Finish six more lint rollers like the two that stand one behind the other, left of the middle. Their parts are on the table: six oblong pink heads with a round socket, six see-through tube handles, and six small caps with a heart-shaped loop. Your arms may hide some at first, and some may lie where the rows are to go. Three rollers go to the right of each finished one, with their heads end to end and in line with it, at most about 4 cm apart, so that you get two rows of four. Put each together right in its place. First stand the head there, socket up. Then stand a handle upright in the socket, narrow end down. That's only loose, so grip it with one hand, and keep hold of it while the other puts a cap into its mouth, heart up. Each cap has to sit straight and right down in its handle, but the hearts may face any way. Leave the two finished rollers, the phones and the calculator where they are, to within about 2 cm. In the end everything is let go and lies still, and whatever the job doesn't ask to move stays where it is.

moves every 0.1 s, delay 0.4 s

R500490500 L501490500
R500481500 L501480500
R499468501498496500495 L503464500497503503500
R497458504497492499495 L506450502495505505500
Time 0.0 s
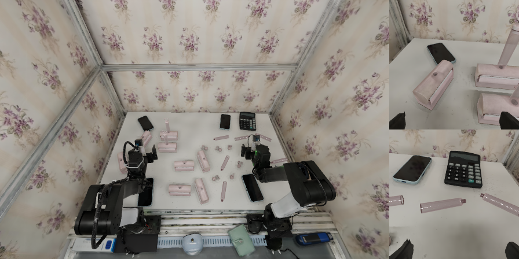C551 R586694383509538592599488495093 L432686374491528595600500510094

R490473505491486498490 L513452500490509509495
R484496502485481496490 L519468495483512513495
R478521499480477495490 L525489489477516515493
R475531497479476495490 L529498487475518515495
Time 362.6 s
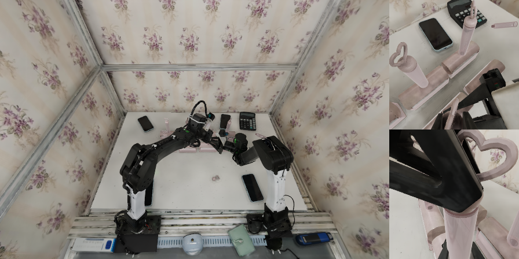C551 R522691390410511542542500591020 L524676391555563555573495432020

L498501499507499495500
L498501498510499493500
R499501499 L498501497511500492500
L497500497512500491500
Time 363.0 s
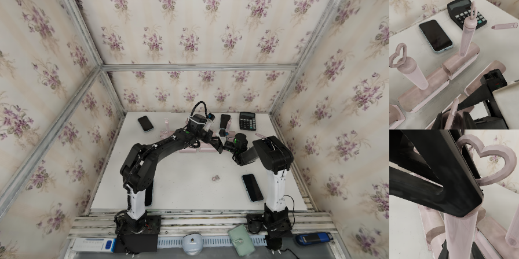C551 R522691390411511543544500590020 L525677391556561556573495432020

L497500497512500491500
R499501499 L497500497511500492500
L497499497510499492500
L497500497506499495500
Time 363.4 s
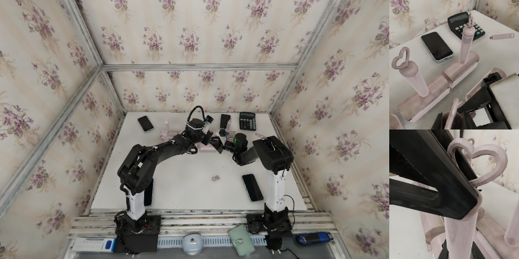C551 R522691390411511544544501590020 L525677391561549562572497431020

L498500498503499497500
hold
hold
hold
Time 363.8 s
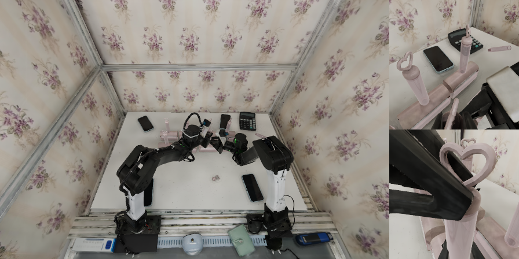C551 R522691390411511543543499590020 L524677391565535567572499431020

hold
hold
hold
hold
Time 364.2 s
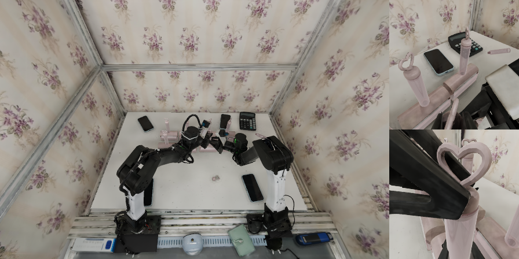C551 R522691390410511543543499590020 L524677390566533568572499431020

hold
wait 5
L499501500500500501531
L499501500500500501531
R500500499500500500527 L500500500500501500519
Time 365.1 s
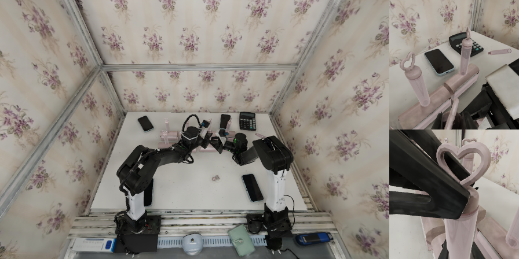C551 R522691390410511543543499590020 L524677390565533568573499431020

R500500500500500500527 L502494501
R500498500501500500516 L503492501
R500490501504501501500 L503492501
R500488502505501501500 L503492502
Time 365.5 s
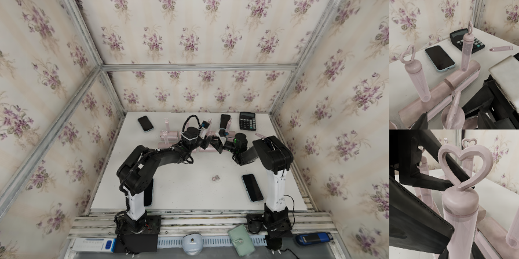C551 R522691390410512542543500590024 L523679390564535568573499432050

R500488502505501501500 L503492502
R500488502505501501500 L502477500505501497500
R500488502505501501500 L501462499507501495500
R500489502504501501500 L500461499507500495500
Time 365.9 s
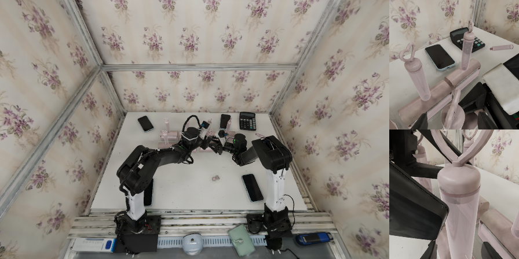C551 R522694390410514542542504590045 L523679390564535568573499432050

R502479503506501501500 L499455498508500494500
R503468504508501502500 L499455497508501494500
R503466503509501502500 L500456496508501494500
R503471503508501502500 L502457494508501494500
R509485499504501501500 L500458491504502499500
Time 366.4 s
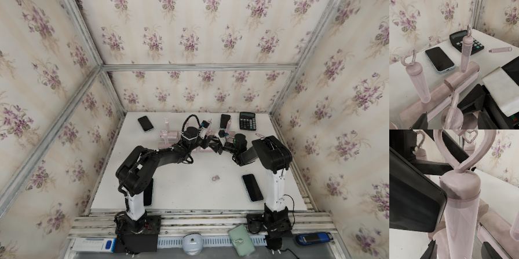C551 R522693390410513542542502591045 L523676390565533569573499432050

R516494495 L497459488500503504500
R521496491 L496465481495504511500
R525495491500500499500 L497474473491505516500
R528492489499501500500 L499494465487506521500
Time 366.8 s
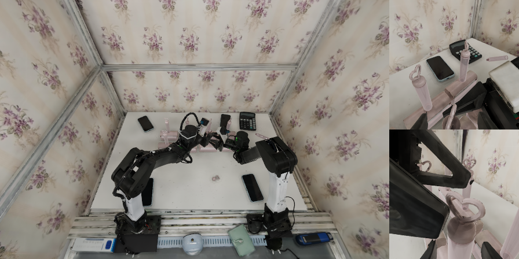C551 R522683390410507543543496590045 L522669389566529570573499431050

R529492487497503501500 L501513459484507524500
R527496489491507504500 L501527457482507526500
R525499493486511507500 L499531458482507526500
R524500499482514510500 L498530461484506525495
